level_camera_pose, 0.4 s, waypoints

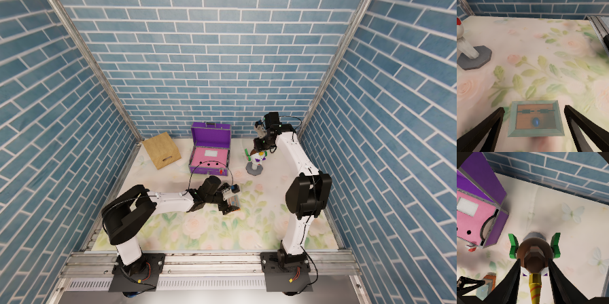R 168 602 536, -17 88 45, 95 2 32, 42. L 41 742 308, 80 58 17, 21 0 -98, 89. Camera 801, 1 77 64, 100 -1 0
R542651384483588545595502532042 L510685327580558517521500402089

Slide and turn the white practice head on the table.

R542652386482585550595501532042 L509692326579559517521500402090
